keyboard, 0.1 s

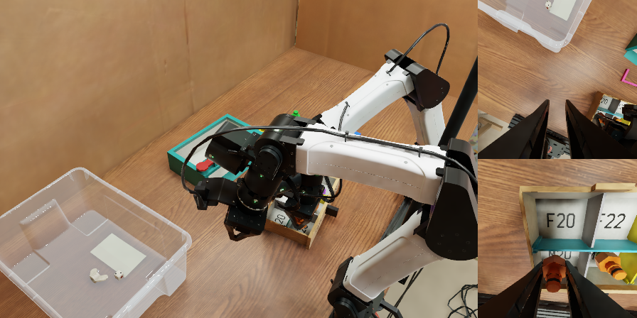R 149 733 602, -1 100 -1, 46 1 89, 30. L -5 586 458, -28 96 6, 17 -1 98, 25. Camera 779, 0 66 75, 100 0 0

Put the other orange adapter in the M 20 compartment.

R> a1 f2 s1 x30 L> x1
